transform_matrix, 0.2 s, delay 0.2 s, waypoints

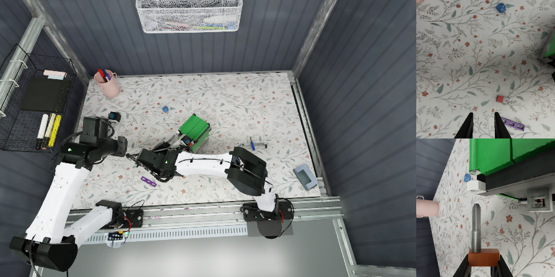R 259 98 125, 78 10 -62, -48 -55 -69, 27. L 244 250 207, 55 -12 -83, -22 -97 0, 22. Camera -146 -48 965, 46 -3 -89, -5 -100 0
right matrix: 0.413 -0.475 0.777 0.259 -0.828 -0.550 0.104 0.098 0.378 -0.686 -0.621 0.125; gripper: 0.027
left matrix: 0.805 -0.222 0.550 0.244 -0.184 -0.975 -0.124 0.250 0.564 -0.001 -0.826 0.207; gripper: 0.022

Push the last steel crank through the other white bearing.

right matrix: 0.416 -0.475 0.776 0.265 -0.829 -0.550 0.108 0.093 0.375 -0.687 -0.622 0.127; gripper: 0.016
left matrix: 0.809 -0.215 0.547 0.244 -0.176 -0.977 -0.123 0.250 0.561 0.003 -0.828 0.207; gripper: 0.023
